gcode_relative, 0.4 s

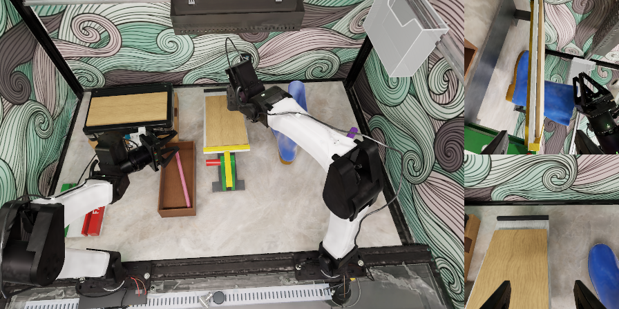R 464 -81 241, 78 5 -62, 3 -100 -5, 56. L 344 130 179, 59 -78 -21, 25 -7 96, 58. Camera -124 -23 853, 52 -2 -85, -5 -100 -1

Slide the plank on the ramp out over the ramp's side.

T1 G91 G1 X10.8 Y3.3 Z-12.3 A-0.1 B0.6 C0.1 S56.1
T2 G91 G1 X0.0 Y0.0 Z0.0 A0.0 B0.0 C0.0 S58.0
